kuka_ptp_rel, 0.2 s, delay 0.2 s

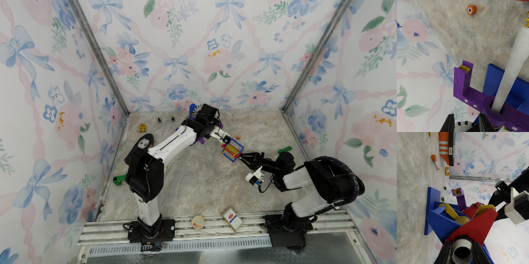R joints 7 91 11 75 -57 -96, 271 -127 150, 43 90 -4, -3 5 100, 21. L joints -37 104 89 -27 -3 99, 418 3 222, 62 -42 -66, -43 52 -73, 24. Camera -123 113 859, 62 -3 -78, -5 -100 1

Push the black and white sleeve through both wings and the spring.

R: PTP_REL {A1 0.99, A2 1.74, A3 -0.78, A4 3.71, A5 1.65, A6 0.62}
R: GRIP(0.0)
L: GRIP(24.3)
